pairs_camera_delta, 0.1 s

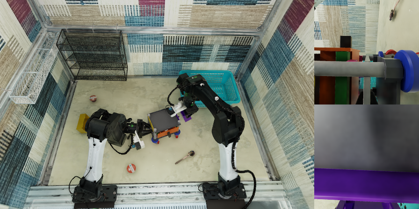R 156 48 1018, -3 60 80, -39 -74 55, 42. L -18 135 1008, 100 6 -2, -2 58 81, 6. Camera 982, 1 -57 -82

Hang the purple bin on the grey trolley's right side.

R: position x=-5 y=+2 z=-10 rotation rx=+2.5 ry=+1.1 rz=+0.6 grip=-10 | L: position x=+0 y=+0 z=+0 grip=-6
